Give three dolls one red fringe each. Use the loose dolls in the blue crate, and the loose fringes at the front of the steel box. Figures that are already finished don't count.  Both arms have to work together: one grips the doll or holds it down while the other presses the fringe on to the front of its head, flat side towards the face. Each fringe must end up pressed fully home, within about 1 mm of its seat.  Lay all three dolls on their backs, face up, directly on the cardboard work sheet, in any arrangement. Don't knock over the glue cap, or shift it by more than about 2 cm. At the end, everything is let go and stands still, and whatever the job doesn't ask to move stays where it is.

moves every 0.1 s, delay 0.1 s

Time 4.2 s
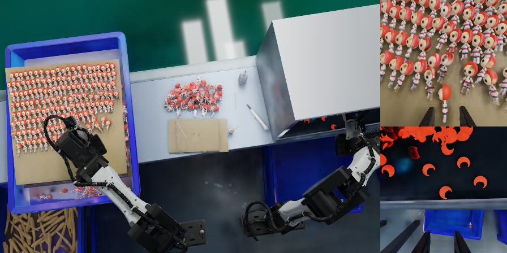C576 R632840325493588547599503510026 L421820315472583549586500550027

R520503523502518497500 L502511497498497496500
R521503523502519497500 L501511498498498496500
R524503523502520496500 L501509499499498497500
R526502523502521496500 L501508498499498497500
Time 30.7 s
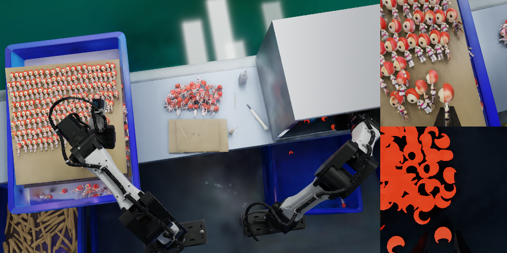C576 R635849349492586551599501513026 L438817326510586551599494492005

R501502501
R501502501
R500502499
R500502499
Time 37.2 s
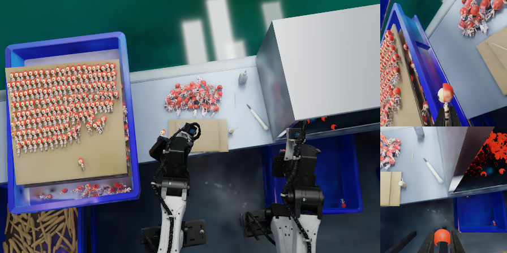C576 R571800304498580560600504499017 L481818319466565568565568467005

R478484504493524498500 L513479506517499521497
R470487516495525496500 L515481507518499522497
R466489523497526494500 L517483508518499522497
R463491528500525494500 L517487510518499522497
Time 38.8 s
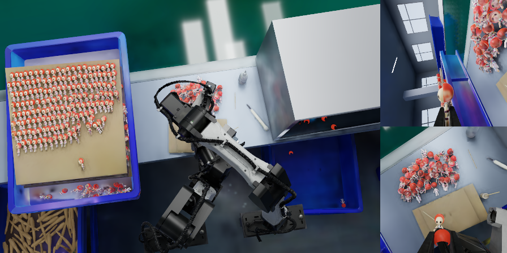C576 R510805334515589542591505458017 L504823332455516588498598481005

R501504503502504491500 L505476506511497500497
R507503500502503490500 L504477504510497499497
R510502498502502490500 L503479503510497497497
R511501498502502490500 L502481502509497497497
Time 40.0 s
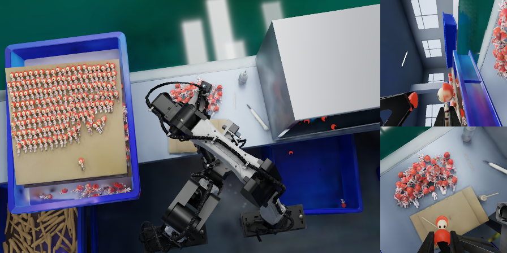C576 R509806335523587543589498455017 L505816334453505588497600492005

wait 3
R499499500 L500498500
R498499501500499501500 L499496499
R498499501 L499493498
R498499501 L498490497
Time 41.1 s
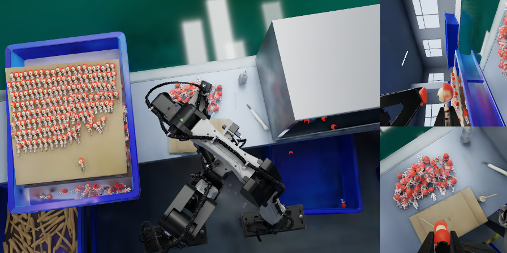C576 R509806335524587544589498455017 L505814333453505588498600493005

L499497498
L499498499
L499498499
L499498499
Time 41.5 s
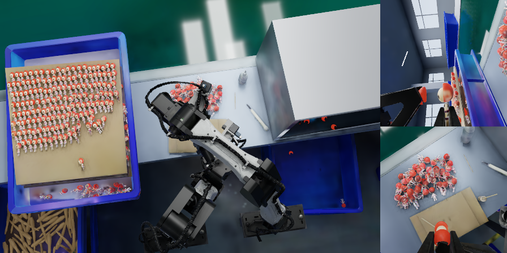C576 R509805336524587544589498455017 L505813333453505588497600492005

L499498499
L499498499
hold
hold
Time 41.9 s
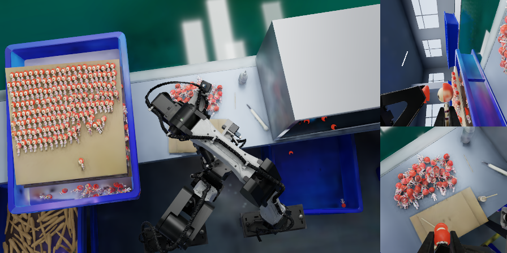C576 R509806336524587544589498455017 L505812333453505588497600492005

hold
hold
hold
hold
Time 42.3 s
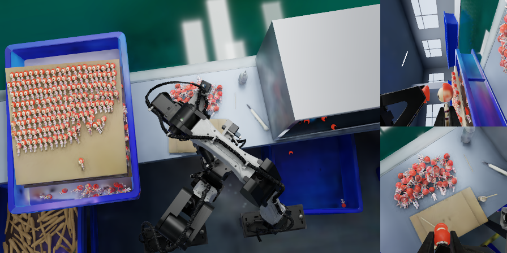C576 R509806335524587543589498455017 L505813333453506588497600492005

R499500501501500501500 L500499500
R498499501 L500497500
L500495500
L500494500
L500494500
L500494501
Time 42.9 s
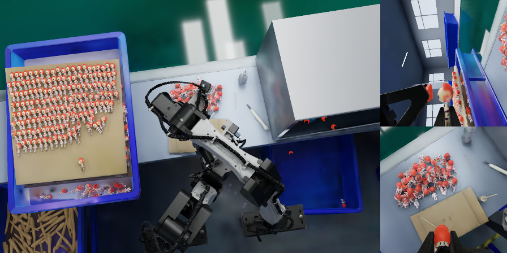C576 R509806336523587543589498455017 L504811333453506588496600492005

L501495501
L501494502
L501493502
L501492502
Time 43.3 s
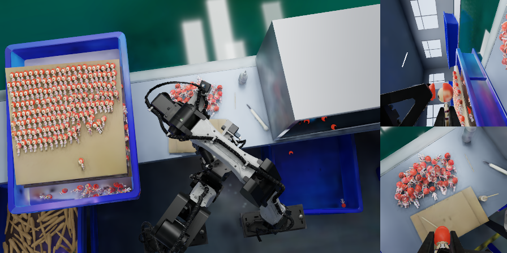C576 R509806335523587544589498455017 L504811332453507588496599490005

L501491502
L502489503
L502488503502500498497
L502487504503500498497
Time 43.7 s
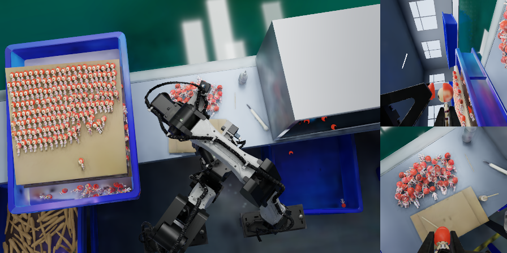C576 R509806335523587544589498455017 L504811332454508588494599488005

L502488504504499497497
L502488504505499497497
L503488504505499497497
L502488504505499497497
L502488504505499496497
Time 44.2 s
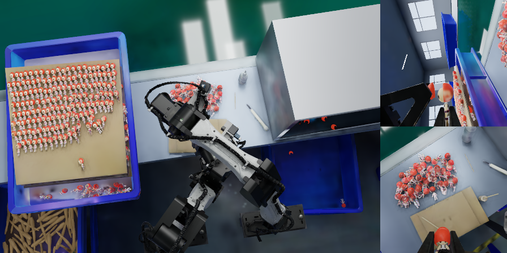C576 R509806335524587544589498455017 L504811332454508588493599487005

L501489503505499496497
L501494501503500497497
L500498500
L500498500
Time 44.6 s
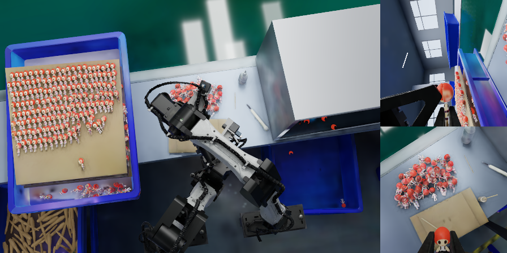C576 R509805336524586544589498455017 L505809333453507588495599490005

L500498500
L500498500
L500498500
L500498500
L500498500
L500498500
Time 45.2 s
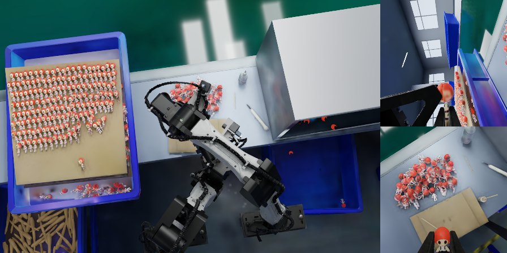C576 R509805336524586544589498455017 L505809333453507588496599490005

L500498500
hold
L500498500501500500514
L500499500501500500510
L500500499500500500512
R501502497 L500503498
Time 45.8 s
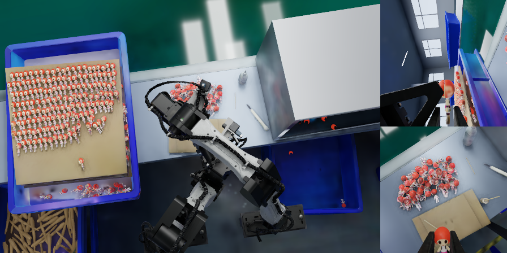C576 R509805337523586546589500455017 L505808333453506588497600492015

R501502496 L499503492499500501507
R501502495 L497503486499500501505
R501502495 L495503473
R501502496 L494504463
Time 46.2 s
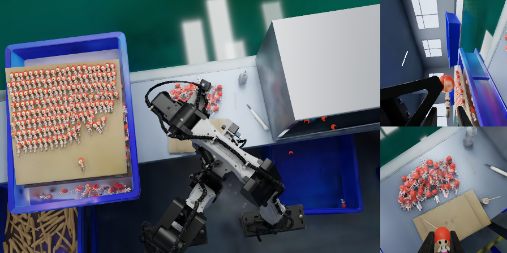C576 R508805337523586545589500455017 L504807331453505588498600493022

R505498498500498500500 L491505467497497498500
R509492501503497499500 L487509476495493496500
R512487505505495500500 L482513483492490494500
R513481511507494501500 L480515485491489493500
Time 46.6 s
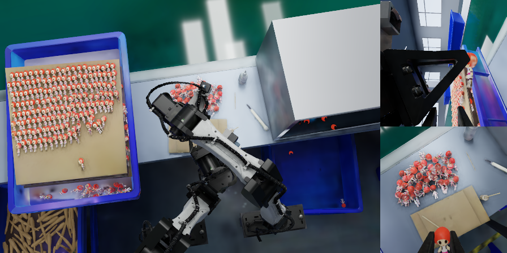C576 R509807335521588543590499457017 L502802322453504588509600500022

R515475518509492501500 L473514486489488492500
R518471525510492501500 L466515485487487492500
R519470530510491501500 L457515485484487492500
R518472532509490501500 L455514485482489492500
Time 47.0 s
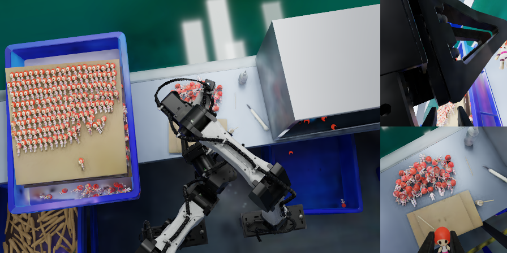C576 R513803338515587547594502465017 L495797320447512584532595506022

R517477526507491499500 L461518486482491495500
R523480522505492495500 L456517484481488495500
R524480521505492494500 L454518484478488494500
R518481518505493496500 L465514487480492494500
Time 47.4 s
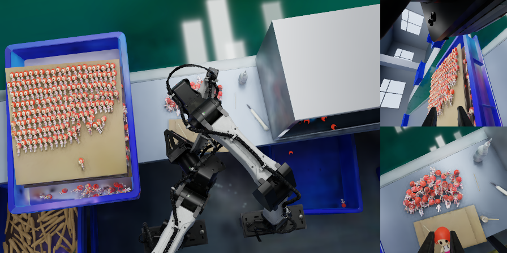C576 R516801345510586550596504473017 L483793318442524578545589507022

R514486517507493497500 L469509485482492489500
R511489518509494498500 L472513484481493486500
R509496515512495499500 L473518483480491483500
R507499514515496501500 L475523483480490481500
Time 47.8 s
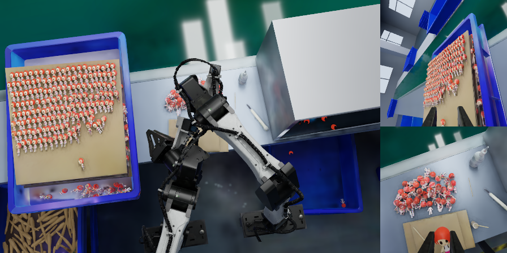C576 R519803346510587549598499480017 L471785316438533571559580514022

R504502510517498501500 L482535485479490479500
R500500509520500502500 L485543486479489478500
R496498508522502502500 L486547488480488477500
R493497504522503502500 L485548489482487477500
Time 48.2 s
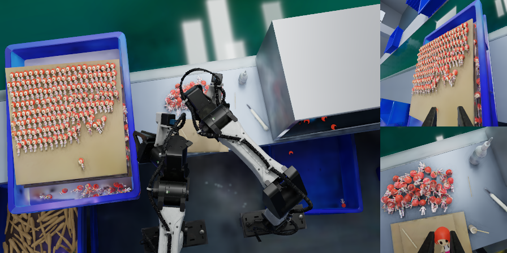C576 R521813342510584553599499484017 L465786315440549563573566519022

R492494502522504503500 L483548492483487476500
R494492502521506503500 L482547493484487476500
R496491502520507504500 L480545496484487475500
R497490502519507504500 L480544498485487474500
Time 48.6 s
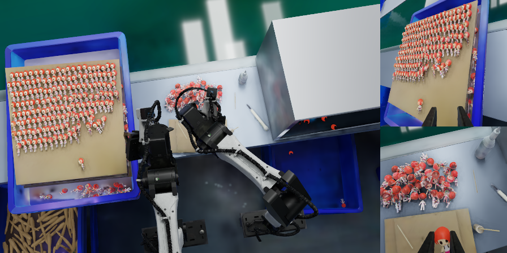C576 R519819337509581559599498487017 L458792317443562553581551528022

R500491503517506505500 L479543499485488473500
R502491503516505505500 L479542498485488472500
R504491505515504505500 L479541496485489471500
R505492506515502504500 L480540495485489470500
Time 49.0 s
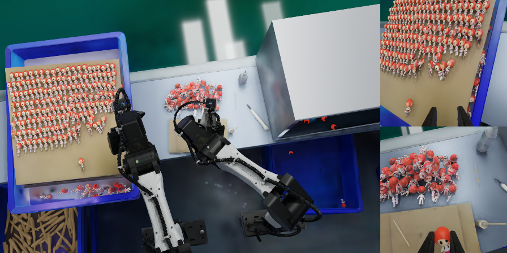C576 R519824332509578562599498488017 L447797321450574545585532541022

R506495508514501504500 L482540493485489469500
R507498509513500504500 L483540491484489468500
R507503512511500503500 L486545489484490467500
R507508514510502503500 L489550487483490466500
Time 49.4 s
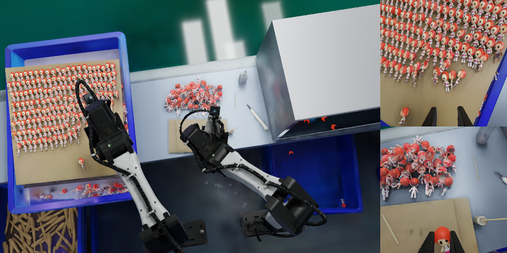C576 R522830329507577564599499490017 L434800325462584538584514553022

R502511516507506504500 L502556483484494472500
R500513517505509505500 L514556481485498478500
R498515517504510504500 L522553479486501484500
R499515515503511504500 L521550480486501486500
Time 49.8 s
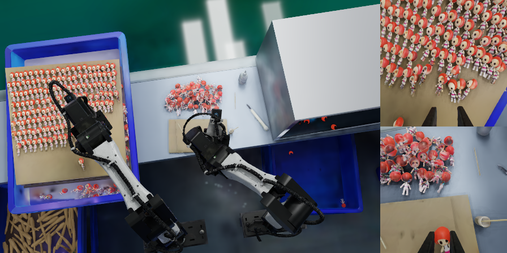C576 R523837329508577564599499489017 L428808325473590534580502560022

R499508514504510504500 L517544482487501489500
R499504515505510505500 L514534485489501490500
R498501516506510505500 L514531485489501491500
R498500516506509504500 L515530484488502490500
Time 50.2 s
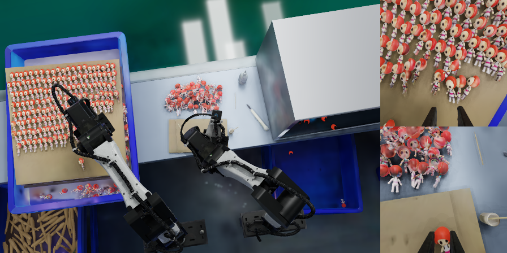C576 R524843328511579560599500483017 L429812325475591533580500560022

R498500516506508503500 L515531483488502490500
R498498517506508503500 L515531482488502490500
R497497517506508503500 L515531482487502490500
R497496517507507503500 L515528483488502491500
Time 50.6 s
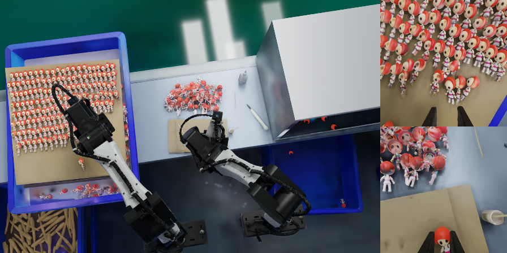C576 R524845328512580559598500480017 L429813324476592532580500560022

R498498516506507503500 L513522485489501492500
R499499515506507502500 L511515486491501494500
R499499515506506502500 L508508489494501496500
R499498515505505501500 L506503493496501498500
